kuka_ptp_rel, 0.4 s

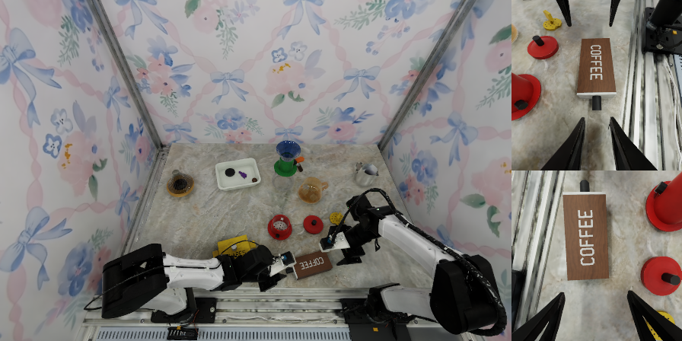R joints 12 75 43 -57 -23 -91, 175 -201 63, -8 39 -92, 97 23 2, 86. L joints -68 76 23 12 3 5, 109 -7 51, 20 -72 -67, -96 -26 -1, 33. Camera -120 83 879, 63 0 -78, 0 -100 1

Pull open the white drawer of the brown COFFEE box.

R: PTP_REL {A1 -0.14, A2 0.03, A3 -0.04, A4 -0.09, A5 -0.21, A6 -0.03}
R: GRIP(86.8)
L: GRIP(34.2)
